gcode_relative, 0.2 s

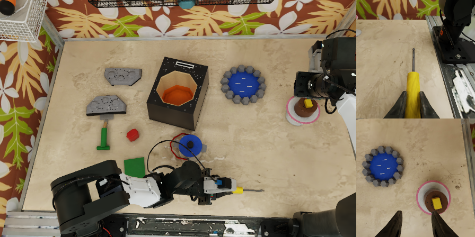R 396 -322 207, 50 -4 -86, -9 -100 0, 41. L 120 -109 59, -1 -91 -42, -100 2 -1, 19. Camera 3 0 866, 40 6 -91, 3 -100 -5

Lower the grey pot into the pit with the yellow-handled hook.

T1 G91 G1 X0.0 Y0.0 Z0.0 A0.0 B0.0 C0.0 S41.8
T2 G91 G1 X18.9 Y20.7 Z23.7 A5.1 B-2.8 C1.0 S0.0
